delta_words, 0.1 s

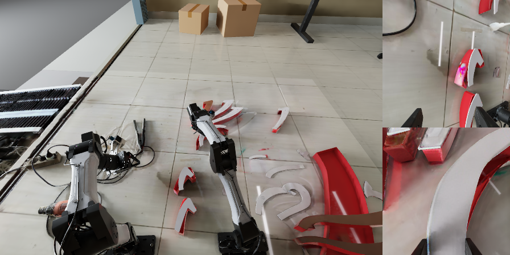R 89 789 688, 30 86 42, 77 5 -64, 38. L -244 651 376, 52 78 36, 82 -56 3, 53. Camera 854, 1 74 67, 100 -1 0

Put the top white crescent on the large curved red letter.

R right 3 away 2 tipaway 1 open 12 L right 0 tipaway 0 open 1
